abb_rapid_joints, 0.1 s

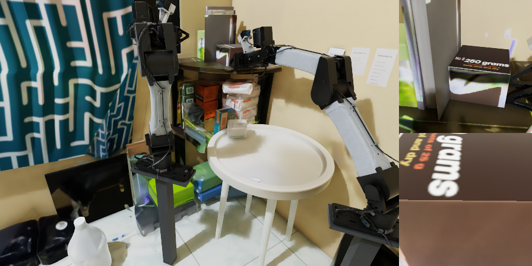R joints 47 138 139 -19 0 0, 476 192 778, 66 69 -31, 72 -69 0, 60. L joints 40 73 71 -8 71 8, 345 392 893, 86 -51 -6, -51 -86 1, 49. Camera -563 -47 987, 82 33 -47, 38 -93 1
T_ROB_R: MoveAbsJ [46.7,138.1,139.3,-19.2,0.4,-0.5], vmax, fine, tool0;
T_ROB_R: g_MoveTo 60.3;
T_ROB_L: MoveAbsJ [40.1,72.9,70.5,-7.6,70.8,8.4], vmax, fine, tool0;
T_ROB_L: g_MoveTo 48.7;

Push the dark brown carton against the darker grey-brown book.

T_ROB_R: MoveAbsJ [46.7,139.6,142.0,-20.4,0.5,-0.3], vmax, fine, tool0;
T_ROB_R: g_MoveTo 60.6;
T_ROB_L: g_MoveTo 49.2;
